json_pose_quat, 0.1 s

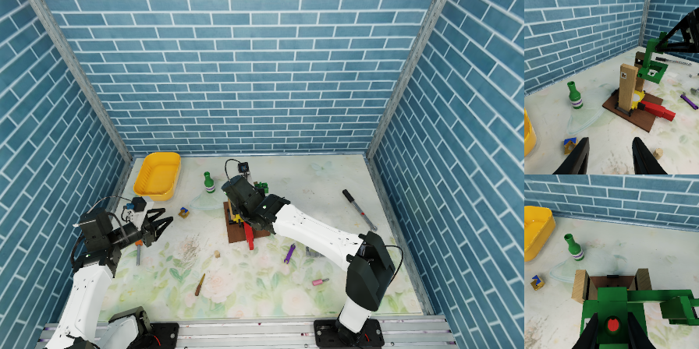R 360 1 236, 78 16 -60, 20 -98 -1, 24. L 287 242 226, 68 -68 -27, -71 -71 1, 41. Camera -126 -45 914, 64 -1 -77, -2 -100 0
{"right": {"position": [0.360, 0.001, 0.236], "rotation": [0.047, -0.891, -0.089, -0.444], "gripper": 0.024}, "left": {"position": [0.287, 0.242, 0.226], "rotation": [0.235, 0.737, -0.303, 0.557], "gripper": 0.041}}

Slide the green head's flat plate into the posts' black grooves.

{"right": {"position": [0.366, 0.003, 0.229], "rotation": [0.046, -0.893, -0.086, -0.439], "gripper": 0.000}}
